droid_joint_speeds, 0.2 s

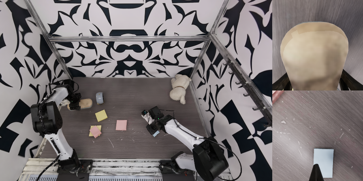R joints 28 74 41 -36 -5 -10, 228 -157 67, 27 25 -93, 66 -75 0, 0. L joints 10 112 85 -53 1 -90, 403 382 74, 18 3 -98, 97 19 18, 77. Camera -118 -66 901, 62 1 -78, 1 -100 0

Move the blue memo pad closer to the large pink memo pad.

[0.25, 0.13, -0.03, 0.12, 0.05, 0.25, 1.00, -0.11, -0.39, -0.38, -0.01, -0.02, -0.10, 0.60]
